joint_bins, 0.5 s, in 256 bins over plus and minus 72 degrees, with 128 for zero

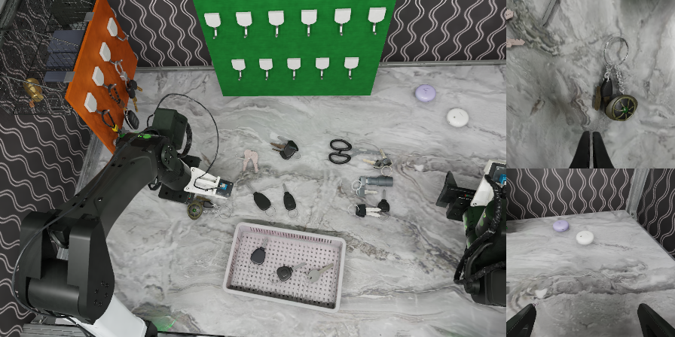R joints -2 90 14 57 6 5, 364 -343 88, 93 -16 -33, -18 -98 -4, 90. L joints -8 100 69 -49 5 96, 345 249 74, 15 -8 -99, -96 21 -17, 2. Camera -3 -1 868, 44 13 -89, 7 -99 -11

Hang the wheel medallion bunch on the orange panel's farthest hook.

128 128 128 128 128 128 255 130 131 127 128 131 133 69
